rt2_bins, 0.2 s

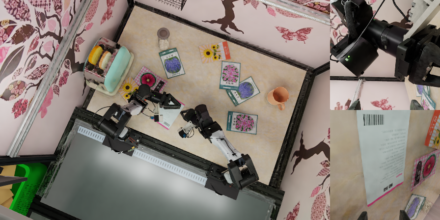R 223 32 79, 13 67 -73, 18 71 68, 35. L 234 80 193, 1 -100 0, -2 0 -100, 52. Camera 6 54 1421, 15 6 -99, 37 -93 0

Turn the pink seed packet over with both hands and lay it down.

0 128 128 128 128 128 128 157 128 128 128 128 128 128 113
